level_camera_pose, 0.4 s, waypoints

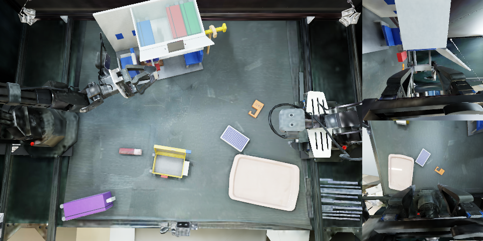R 280 662 88, -30 95 1, 1 -1 100, 63. L -86 681 252, 91 -2 41, -2 -100 0, 54. Camera 867, -1 99 17, 100 1 0
R570665272470595501501499600063 L479670313591498541498400500054

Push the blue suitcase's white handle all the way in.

L480670308591498542499400500054
